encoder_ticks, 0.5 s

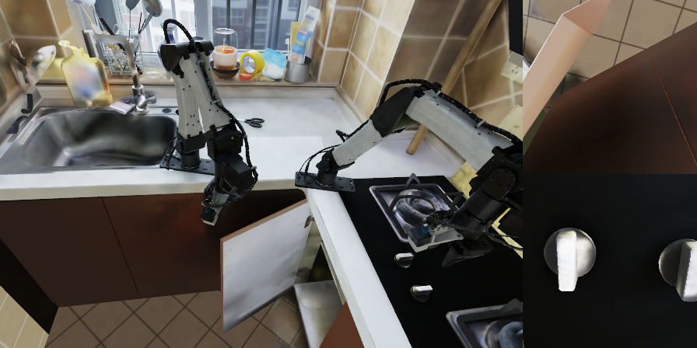R joints -146 120 113 -84 4 107, -334 -443 130, -2 7 -100, 95 30 1, 44. L joints -137 88 40 -38 2 56, -177 75 -6, -7 -2 -100, 24 97 -3, 0. Camera -760 -41 663, 76 3 -65, 11 -99 8
388,3410,3328,1090,2091,3264,44,484,3052,2504,1611,2069,2690,0

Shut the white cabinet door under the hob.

388,3410,3328,1091,2091,3266,45,441,3184,2430,1855,1979,2625,0
